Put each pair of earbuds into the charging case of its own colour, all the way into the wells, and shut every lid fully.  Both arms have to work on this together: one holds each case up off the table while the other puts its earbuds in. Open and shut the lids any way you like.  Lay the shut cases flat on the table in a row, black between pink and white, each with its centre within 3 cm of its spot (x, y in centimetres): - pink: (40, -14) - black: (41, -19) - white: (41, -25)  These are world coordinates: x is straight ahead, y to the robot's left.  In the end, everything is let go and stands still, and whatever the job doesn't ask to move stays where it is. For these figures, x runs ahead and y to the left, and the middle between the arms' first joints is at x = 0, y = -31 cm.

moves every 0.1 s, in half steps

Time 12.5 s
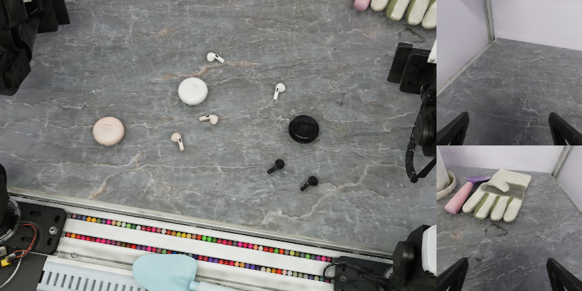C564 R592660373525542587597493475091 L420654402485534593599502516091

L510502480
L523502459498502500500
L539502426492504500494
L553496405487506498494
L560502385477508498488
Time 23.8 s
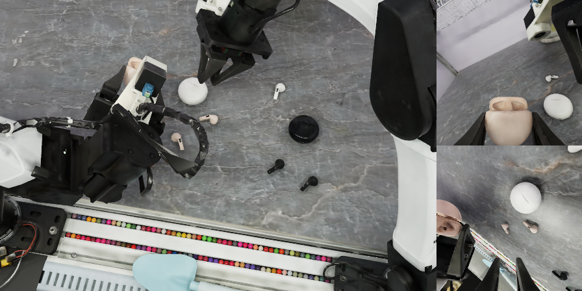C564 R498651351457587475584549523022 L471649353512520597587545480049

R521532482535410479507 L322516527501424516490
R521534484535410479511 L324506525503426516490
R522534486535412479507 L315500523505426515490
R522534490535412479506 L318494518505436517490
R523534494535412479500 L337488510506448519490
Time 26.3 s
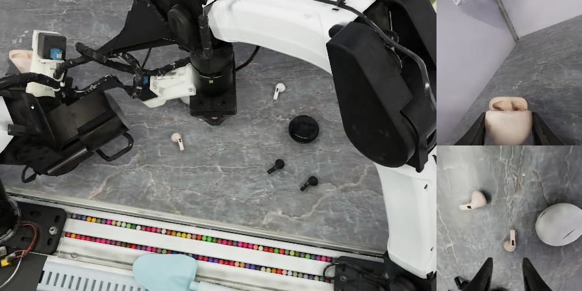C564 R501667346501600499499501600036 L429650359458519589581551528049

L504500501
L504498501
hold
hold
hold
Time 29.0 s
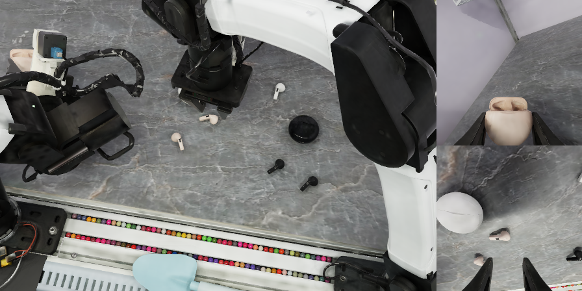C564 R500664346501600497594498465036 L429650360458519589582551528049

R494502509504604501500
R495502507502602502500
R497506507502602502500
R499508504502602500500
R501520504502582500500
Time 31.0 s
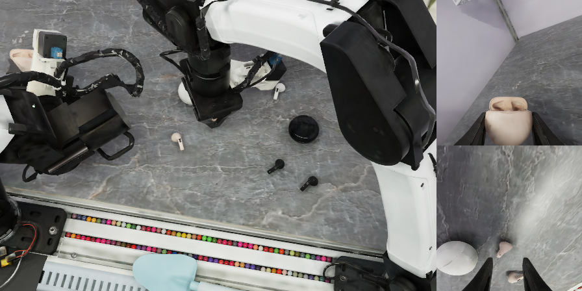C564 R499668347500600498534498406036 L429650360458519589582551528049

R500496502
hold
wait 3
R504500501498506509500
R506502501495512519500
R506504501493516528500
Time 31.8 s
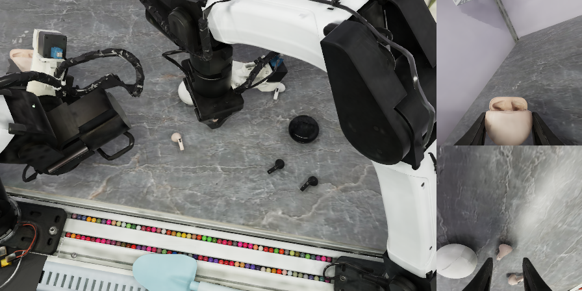C564 R500669346499600498533498406036 L429650360458519589582551528049

R504498501493518536500
R493486507496518542500
R485482507498518545500
R483484507498518545500
R485486507496518545500
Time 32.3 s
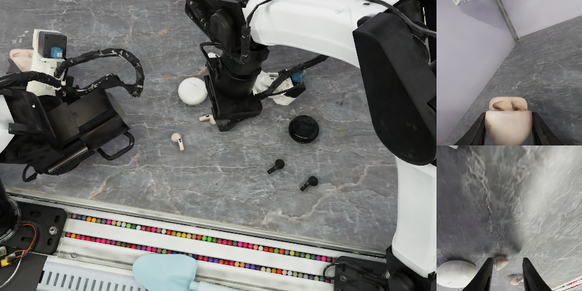C564 R504671346482598493522497402036 L429650360458519589582551528049

R483494509497516539500
R481500508500512535500
R479502506503506526500
R480500504504504520500
R483498505503502516500
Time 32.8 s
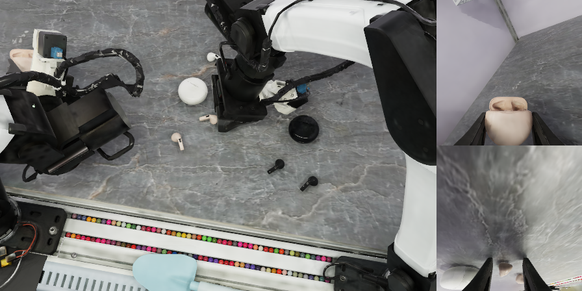C564 R503673347469595493515497401036 L429650360458519589582551528049

R488500502502502512500
R492500500502500510500
R494500499500500508500
R496500499500500508500
R495500497500500508500
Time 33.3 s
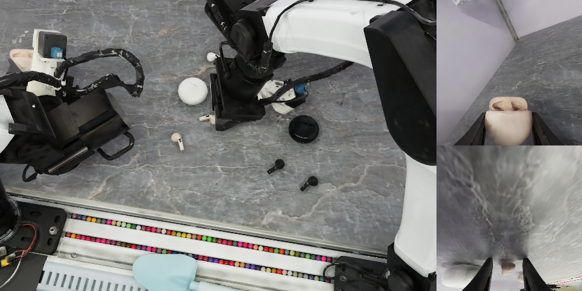C564 R502674348466594494515499401036 L429650360458519589582551528049

R495500497499500506500
R497500496
R497500496
hold
hold
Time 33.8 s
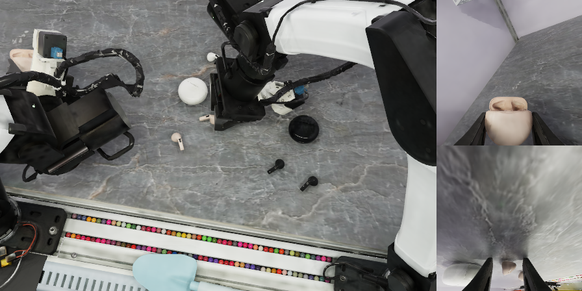C564 R502674348464593494514499401036 L429650360458519589582551528049

hold
hold
R502500498500500500475
R502500498500500500475
R502500498500500500486
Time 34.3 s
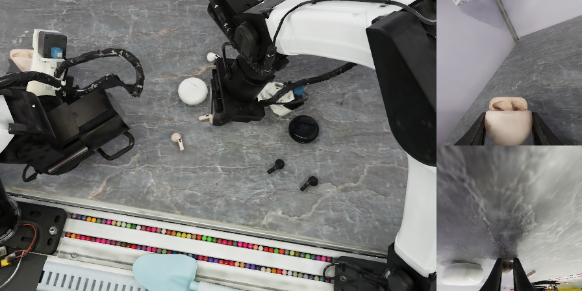C564 R501674348463593494515499401015 L429650360458519589582551528049

hold
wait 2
R504480499500500498507 L526500497500506500490
R504462501 L552500494500512500490
R507432507507484503500 L593500487500528500490
R506402521518468509500 L610500481502538500490
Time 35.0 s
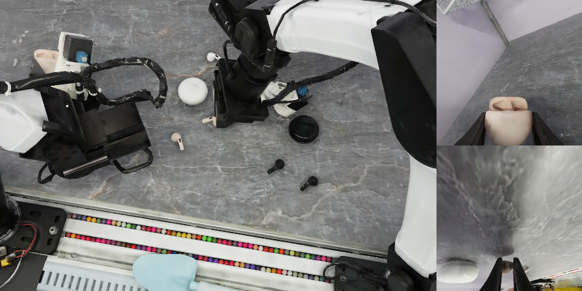C564 R503670346464593491517497402015 L441650359467520592583552518049

R508388533531448514500 L618498478504548497490
R512388532536436518500 L625496481502552498490
R515400526536426518500 L633496481502558500490
R515408524536422518500 L643494483502564500490
R513410524536420518500 L652490484502564498490
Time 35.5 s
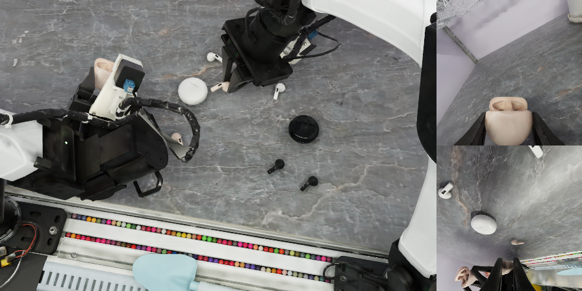C564 R507653352459591495550518415015 L462652355499520598584553490049

R511406526536422520500 L659484482503564495490
R494428523534430518500 L653480479503560493490
R481454520530438517500 L637476480504550491490
R467498510518456511500 L611470483504538487490
R459524508510472508500 L595470486503528485490
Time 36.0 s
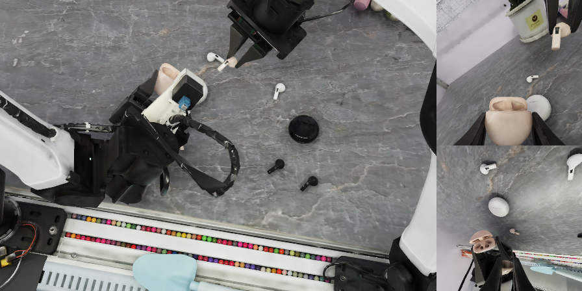C564 R508643356454589495572534439015 L484653353525522594577555467049

R459532508505484507500 L561478489502520487490
R457530508505490507500 L535484491502512489490
R467518510505492507500 L519488494500508492490
R474510513505494507500 L515490495501506494490
R478504514505496507500 L513492495501506494490
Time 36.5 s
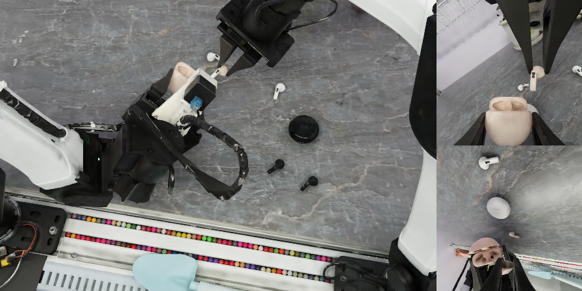C564 R505648355454589493575534444015 L490651352531520593576553463049

R480504512505496505500 L513490495501506494490
R481504510503496506500 L511492496501506494490
R481504510503496506500 L507494497
R483504507503496506500 L504498497
R487500507
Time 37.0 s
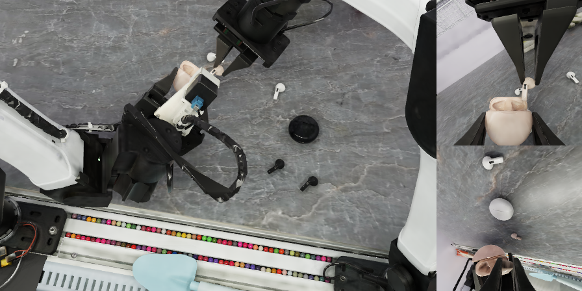C564 R503649356453588493575536445015 L492650351535519592577551461049

R493496505 L498504498
R496496503 L496504501
R500496502 L496504501
L496504501
L496504501
L496504501
L496504501
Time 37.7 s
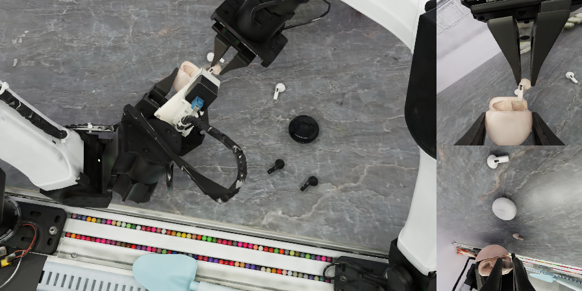C564 R502649356452587493575537446015 L492650351535519592577551461049

L496502501
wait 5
R493504497506498501500
R487508496513494504500
R484510493513496504500
R486506488511496504500
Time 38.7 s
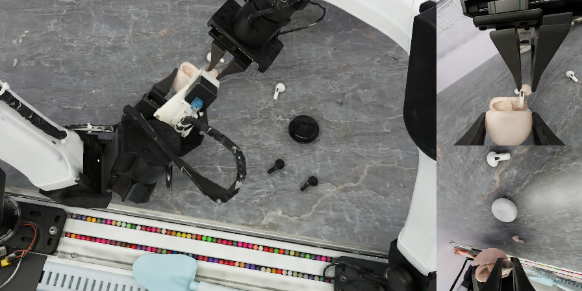C564 R501651356451587494576539448015 L491650351535519592576551461049

R489494494511498504500
R489488496509500502500
R493490495506500501500
R497490496
R500490498
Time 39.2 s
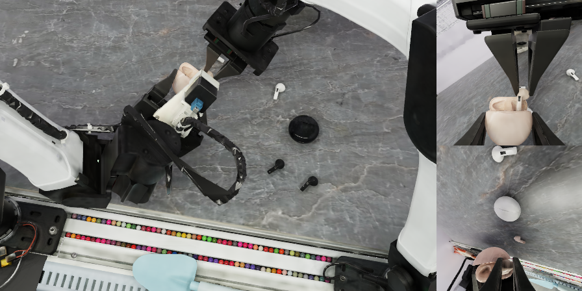C564 R499651355451587495577540450015 L491651351535519592576552461049

R502490498506504501500
R502490498506502501500
R502492498
R500494500
hold
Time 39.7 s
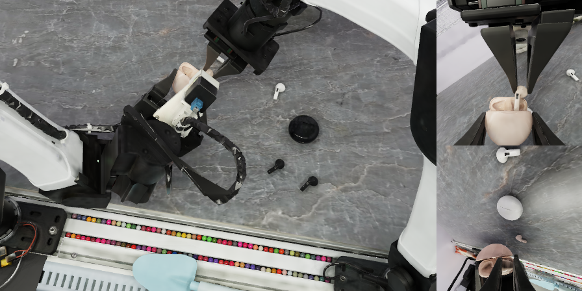C564 R499650355450587497576542450015 L491650351535519592576552461049

hold
hold
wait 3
R497500496
R493502493501500504500
R493498495
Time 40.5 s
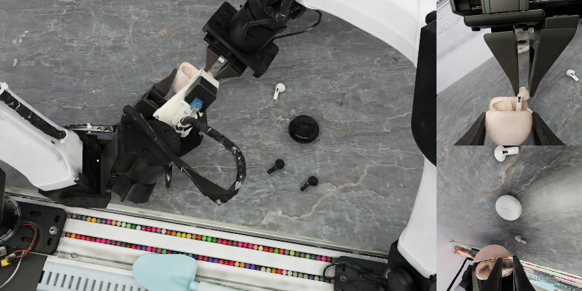C564 R499651354450587498576542450015 L491650351535519592576552461049

R494492499
R492488501
R492486500
R490486500
R489486498
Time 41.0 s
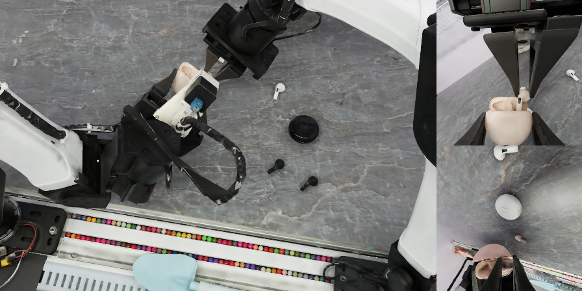C564 R499651354450587498576542450015 L491650351535519592576552461049

R489488498
R487490496
R487492496
R485494495
R484498493
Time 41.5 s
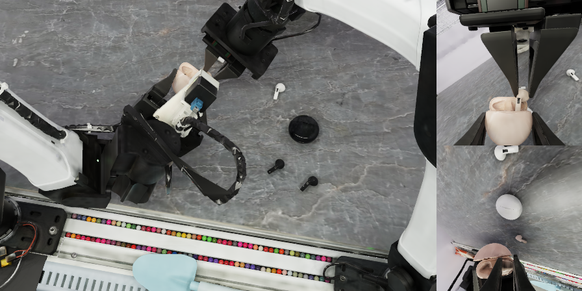C564 R498650354451587499575542450015 L491650351535519592576552461049

R482500491
R484500491
R488502490
R490502488496496503500
R490502488496496503500
R490502488496496503500
R490502488496496503500
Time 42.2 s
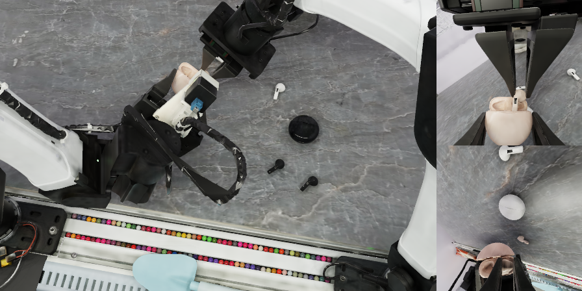C564 R498650354450587500575543450015 L491651351534519592576552461049

R492502489496496503500 L504498499
R492502489496496503500 L504498499
R492502489494498503500 L504498499
R492502489 L504498499
R494504489 L504498499
R496504489 L504498499
R493506487 L504498499
R493506485 L504496499
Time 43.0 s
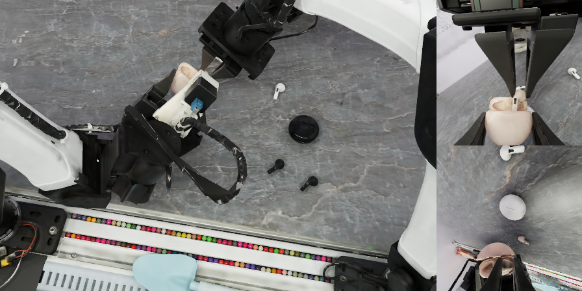C564 R497650354450586501575544450015 L491651351534519592576553461049

R493506485 L504496499
R493506485494498501500 L504496499
R493506485494496501500 L504496499
R493506485494496501500 L504496501
R493506485494496501500 L504496499
R493506485494496501500 L504496499
R493504487494496501500 L504496499
R493506485494496501500 L504496499
R493506485494496501500 L504496499
R493506485494496501500 L504496499
R500502490494496501500 L504496499
R505496495494496501500 L504496499
R505496493494496501500 L504496499
R503494493494496501500 L504496499
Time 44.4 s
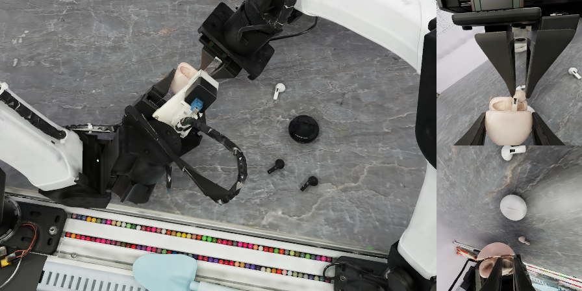C564 R497650355449586501575545451015 L491651351533519592576553461049

R500494492494498501500 L504496499
R498494490494498501500 L504496499
R502496500 L498504500
R503500504 L494508501
R502502502 L494508499
R500506500 L494508499
R500506500 L494508501
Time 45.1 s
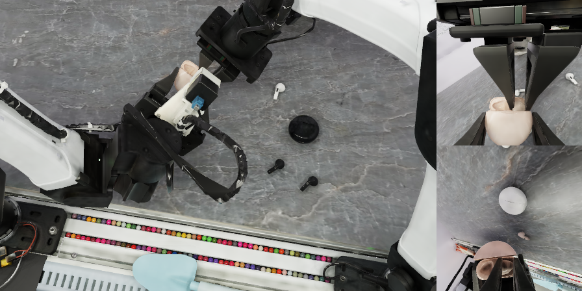C564 R496650352449586498575544451015 L492649351535518592577551461049

R502504500 L494508501
R502504502 L496506501
R504502501 L496504499
R504502501 L496504501
R504502501 L496504501
R504502501 L496504501
R504502501 L498504498
R504502501 L498504498
L498504500
L498504500
L498504500
L498504500
L498504500
L498504500
L498504498
L498504500
L498504500
L498504500
hold
hold
L498504500
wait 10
R498502500
R496504501
R494506499
R493510495
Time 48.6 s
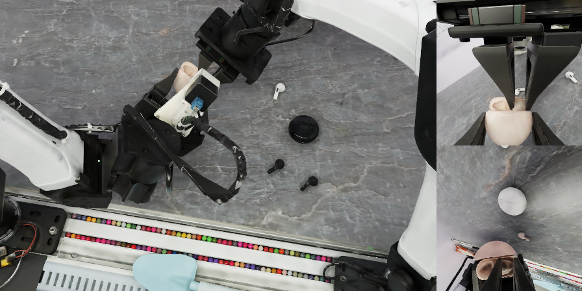C564 R496650352449586498575544451015 L492650351535519592577551460049

R493508495500500500514
R495506497500500500509
R497498496498498500500
R501492494496498503500 L504488501501498494490
R503482493495496505500 L504486501500498492490
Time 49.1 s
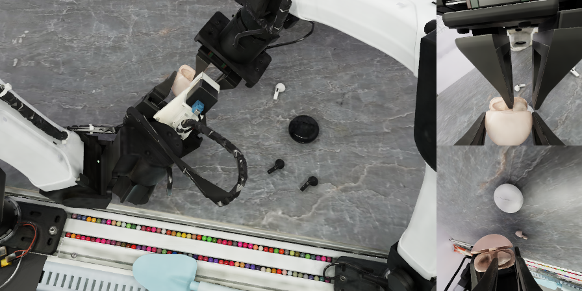C564 R496651351450586496576542450024 L491652351534520592574554460049

R503472493496494509500 L504486501501500494490
R506462497496494511500 L482486491501494494490
R508456500496492511500 L460486481501490494490
R501462494499490506500 L420484474501478494490
R492474481502484502500 L385486475500466498490
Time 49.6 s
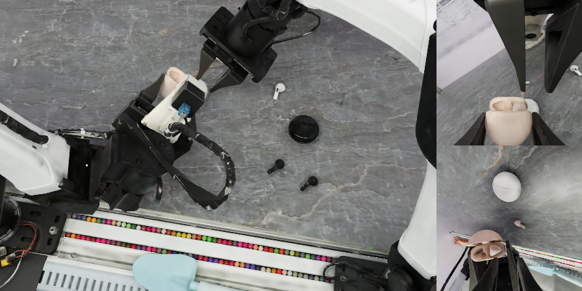C564 R498647348448585489577540450024 L485649348530519593579550464049

R476504470504464487505 L361490485500452502490
R463526464505444475505 L342498495501444508490
R458542471508430466508 L332502505502436512490
R470558471508424458506 L311498511504432511490
R487560472507422452506 L293490523506428511490
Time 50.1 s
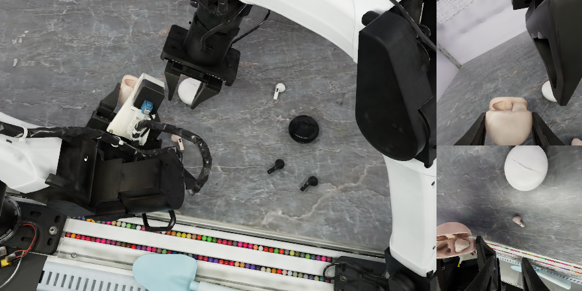C564 R489651343464591478592531477034 L471651347511523597586547479049

R493556473507422452500 L281476535510426510490
R497558474507424452500 L291466547512430508490
R503564475505428452500 L313464556514438508490
R513564483503446463500 L370472547510460510490
R521560490503464473500 L436486537508486511490
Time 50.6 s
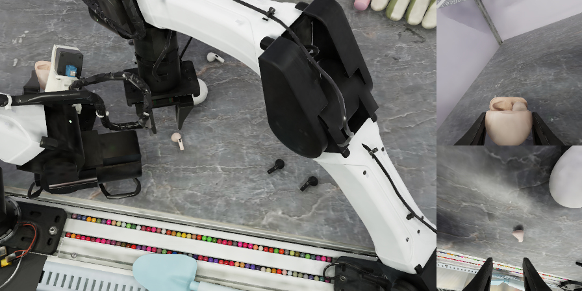C564 R482664337501596473597505523036 L438651355471523593588545516049

R524538499501480484500 L484492525505500513490
R519522505502490489500 L503492516503504518490
R513516506501494494500 L512488510501504516490
R513516504501496494500 L505490503501502514490
R511516502499496494500 L498492502502500512490
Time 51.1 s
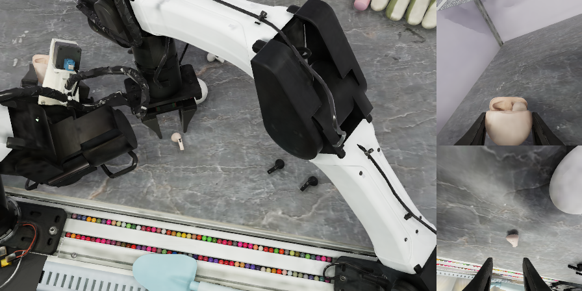C564 R484666337506597475596502529036 L437651358472521593587547516049

R511516502499498494500 L498492500502500510490
R509512502 L496492501503500507490
R506510501 L498494500
R504506499 L498494500
hold
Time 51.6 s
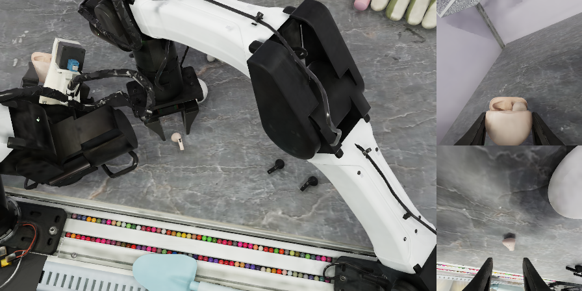C564 R485667337508596474596500530036 L437650358471519594584551516049

hold
hold
hold
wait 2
R499508506
R498514511
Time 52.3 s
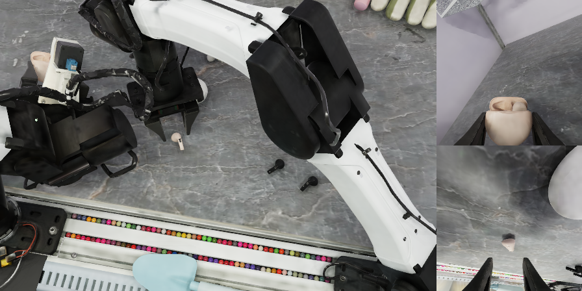C564 R485668337509596474595499530036 L437650358471519594585551516049

R496522513
R493524518
R493520518
R491516518505500505500
R492512514505500505500
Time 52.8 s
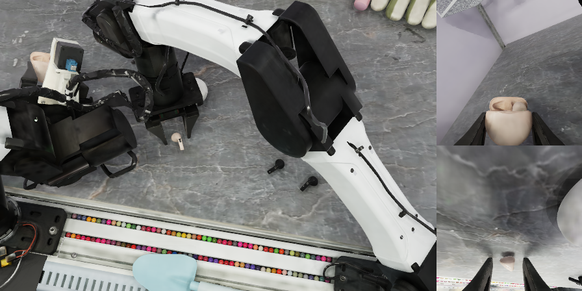C564 R485673338510596473595499530036 L437650358471519594585551516049

R494510511
R498506509
R498504509
R498504509
R498504509
R498504509
R497504507
R497504507
R497504507
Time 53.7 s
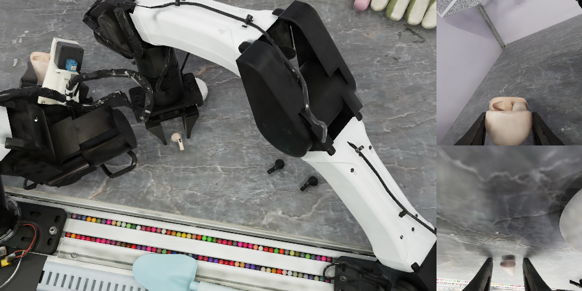C564 R485674339509596473595499530036 L437650358471519594585551516049

R497500507
R499494506
R499496506
R499498506
R499498506
R499498506
R499498506
R499498506
R499498506
R499498506
R499498506
R499498506
R499496506
R499496506
R499496506502500502475
R499496506502500502475
R501496506502500500486
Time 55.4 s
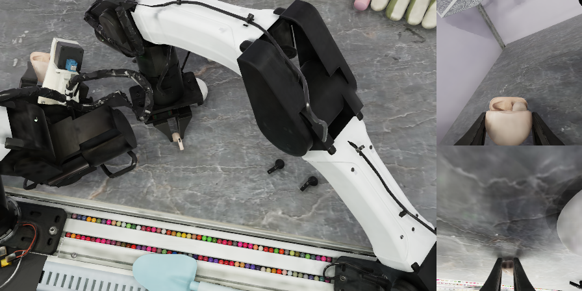C564 R485674339508596474595500530015 L437650358471519594585551516049

R500496502
R500496502
R500496502
R503474504502498500507
R503454506
R514420518505512515500 L524502498500504500490
R524394522508524529500 L546502495500510500490
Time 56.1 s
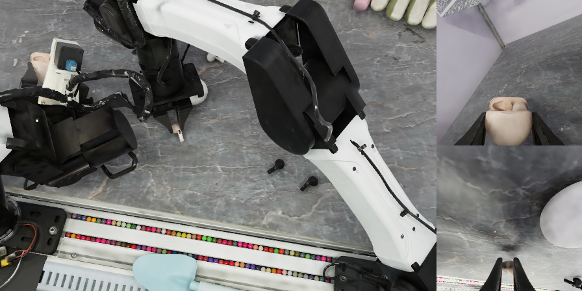C564 R486670342507597477596500528015 L438650357472519594585551515049

R538380528511538547500 L584498490500522500490
R528368540518548562500 L606494488502530498490
R515376546524552571500 L622490487501540496490
R503390550524552573500 L630492488501546496490
R499400551522548571500 L638492488500552498490
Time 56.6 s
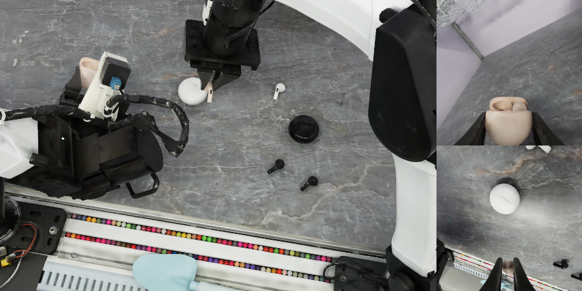C564 R499651351473596493596528499015 L457651355494519598585552495049

R498400555520546572500 L646490487500558498490
R484418554518536564500 L648486486501556496490
R470434548517530556500 L646482485501554494490
R451468530512516541500 L632478485502546489490
R441492511508506529500 L622474487502540487490
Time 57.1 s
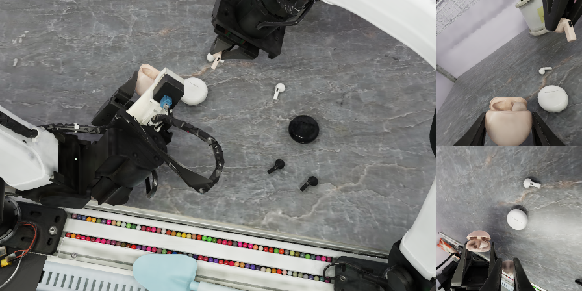C564 R501644360450586512583552481015 L478653353521521595578556470049

R443496501506500521500 L606472488501530486490
R446496494503496518500 L592474489502524487490
R458490494503496516500 L563480490500518490490
R468490494501496514500 L543486492500512492490
R474490493498496513500 L529490494500508492490
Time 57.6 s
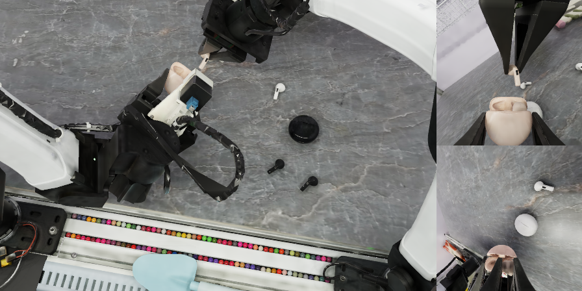C564 R497646361446583515581556482015 L488651352530520593576554463049

R474488491498496511500 L526490495500508492490
R476488490498496511500 L526490495500506492490
R476488490498494511500 L524490496498506490490
R480490490498494509500 L520492496499506492490
R484492493499496506500 L514494497499504494490
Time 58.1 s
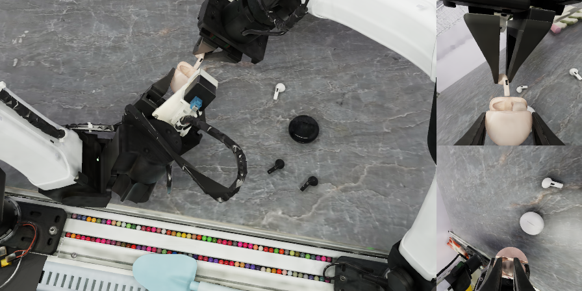C564 R495645361443581514579558482015 L491650352533519592576552462049

R491494496 L506498499
R496496499
hold
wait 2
R495500497501498496500
R490502492503496493500
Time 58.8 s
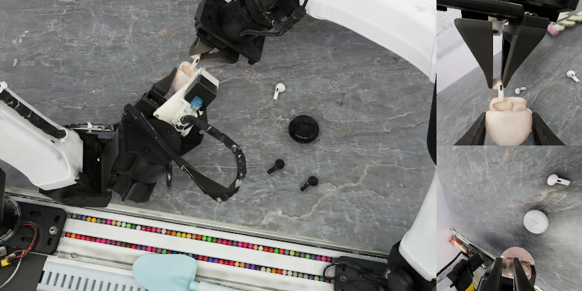C564 R493645360442580513579560483015 L491650351534519592577551461049

R488504490503498493500
R492506491
R500506498
R502508500
R502506502
